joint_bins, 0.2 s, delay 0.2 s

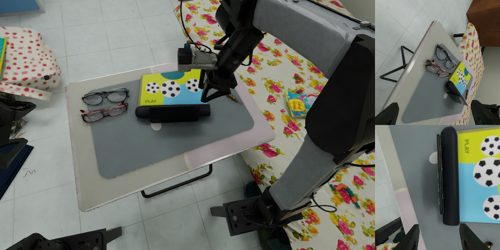R joints 7 110 92 -78 -26 -74, 325 -142 132, -16 42 -89, 97 -13 -23, 52. L joints 23 64 45 -41 34 -36, 277 274 157, 60 -35 -72, 52 -51 69, 92. Camera 52 -1 569, 38 -16 -91, -19 -98 10

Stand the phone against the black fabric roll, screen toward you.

128 129 129 128 127 127 145 128 128 128 128 128 128 255
